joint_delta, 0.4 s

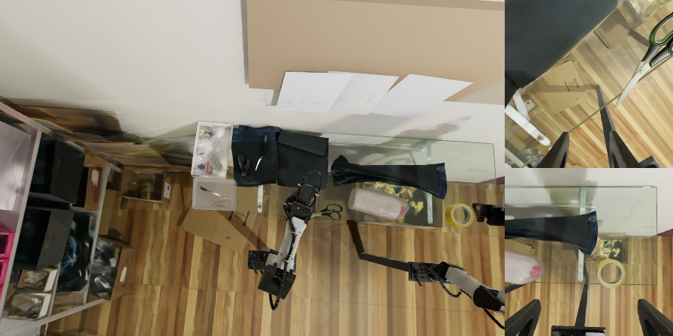R joints -13 76 98 -85 -7 -12, 268 -392 317, 47 2 -88, 2 -100 -1, 94. L joints -18 76 56 -59 4 22, 240 262 121, 17 -12 -98, -64 -76 -2, 39. Camera 124 442 1499, 19 2 -98, 7 -100 0

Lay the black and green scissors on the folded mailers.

L381566510551537599510
